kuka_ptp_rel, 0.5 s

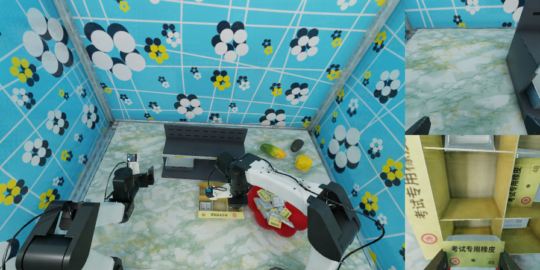R joints 40 108 82 -66 3 -51, 265 -94 72, 0 -6 -100, 100 1 0, 46. L joints -1 89 22 43 -2 -2, 388 304 82, 92 2 -40, 3 -100 1, 93. Camera -51 45 797, 67 0 -74, 3 -100 3

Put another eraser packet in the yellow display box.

R: PTP_REL {A1 0.36, A2 0.41, A3 -1.40, A4 1.97, A5 0.08, A6 -0.19}
R: GRIP(42.4)
